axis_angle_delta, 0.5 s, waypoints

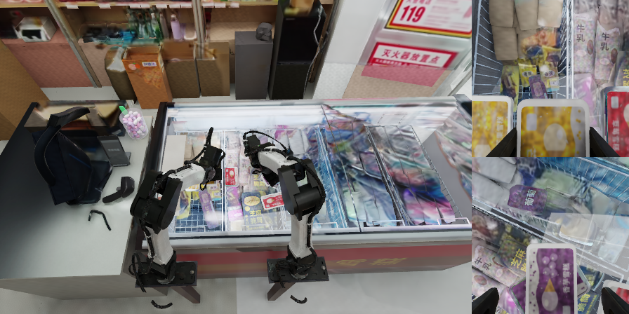R 381 -187 58, 27 -45 -85, -90 -44 -5, 93. L 395 87 41, 52 0 -85, 2 -100 1, 60. Camera -182 -7 991, 57 -2 -82, -3 -100 0

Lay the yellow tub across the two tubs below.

right position: -0.2 0.0 -0.7; rotation: -0.21 0.96 0.19 0.5; gripper: 9.4
left position: 0.0 -0.1 -0.5; rotation: 0.65 -0.05 0.76 0.5; gripper: 5.8
